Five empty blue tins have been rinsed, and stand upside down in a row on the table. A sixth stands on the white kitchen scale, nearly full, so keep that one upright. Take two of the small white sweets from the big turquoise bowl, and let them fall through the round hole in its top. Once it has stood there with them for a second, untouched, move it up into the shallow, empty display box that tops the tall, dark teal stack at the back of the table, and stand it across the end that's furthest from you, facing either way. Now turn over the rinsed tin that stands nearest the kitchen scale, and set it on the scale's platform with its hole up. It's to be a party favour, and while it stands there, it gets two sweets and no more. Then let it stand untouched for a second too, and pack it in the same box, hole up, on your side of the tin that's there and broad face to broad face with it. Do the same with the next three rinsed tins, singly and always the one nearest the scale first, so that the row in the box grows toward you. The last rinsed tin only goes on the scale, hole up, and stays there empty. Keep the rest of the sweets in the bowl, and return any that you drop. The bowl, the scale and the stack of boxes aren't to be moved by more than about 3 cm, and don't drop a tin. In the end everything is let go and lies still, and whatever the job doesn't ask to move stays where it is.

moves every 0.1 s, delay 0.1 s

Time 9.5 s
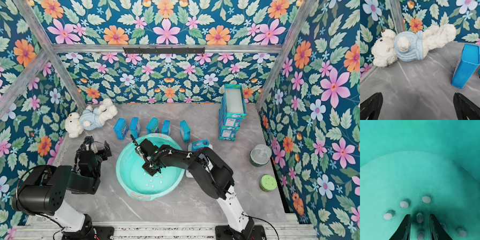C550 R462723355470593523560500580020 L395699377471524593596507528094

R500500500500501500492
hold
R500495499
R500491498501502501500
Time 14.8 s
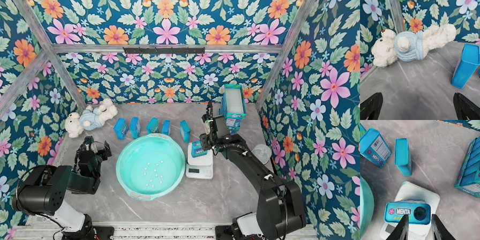C550 R528684374480578559595500532031 L395699377471524593596507528094

R462492481492506498500
R463503480490508497500
R468515478488510496500
R471521479489511495500
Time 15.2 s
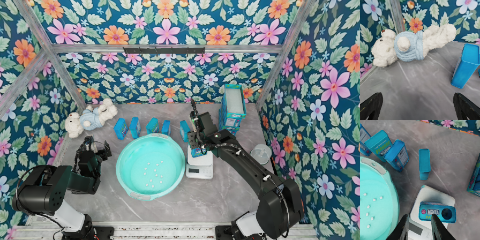C550 R513677370477579557594503534031 L395699377471524593596507528094

R470521481490512495500
R469521482492511496500
R480517488494510496500
R482519488494510496500
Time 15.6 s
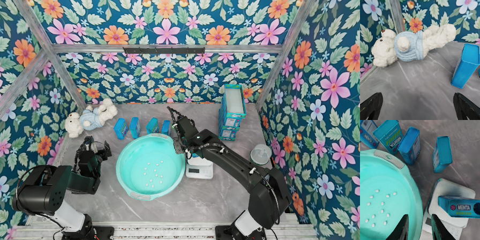C550 R500682364481583552596504529031 L395699377471524593596507528094

R479521488494510495500
R471524486494510495500
R478523486495508495500
R482525487495508495500
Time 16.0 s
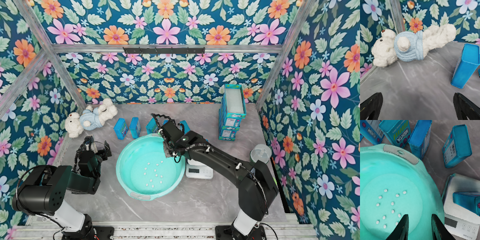C550 R490686361484586548597505525031 L395699377471524593596507528094

R482526488495509495500
R475529488495509495500
R480526488496507495500
R484530487496507494500
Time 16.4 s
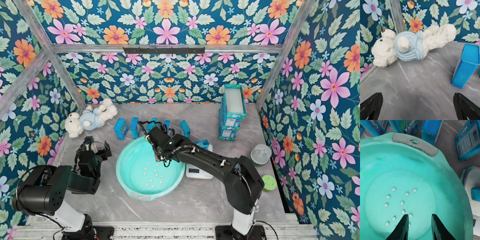C550 R479693357486588544598505520031 L395699377471524593596507528094

R486532489496508494500
R480537490496508494500
R486532490496506494500
R490535490496506494500
